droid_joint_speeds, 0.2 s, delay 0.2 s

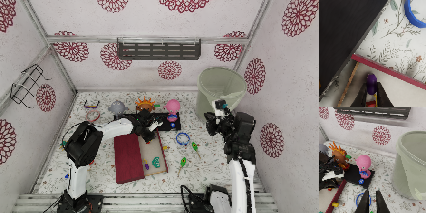R joints -16 50 51 -26 -36 -14, 298 -282 308, 87 37 -32, 39 -92 0, 11. L joints -40 119 81 -28 11 10, 342 -25 35, 18 -41 -89, -81 -58 10, 14. Camera -134 -58 887, 64 -1 -77, -1 -100 1

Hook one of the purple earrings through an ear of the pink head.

[0.00, 0.00, 0.00, 0.00, 0.00, 0.00, 0.89, 0.01, -0.03, 0.02, -0.05, 0.01, 0.01, 1.00]
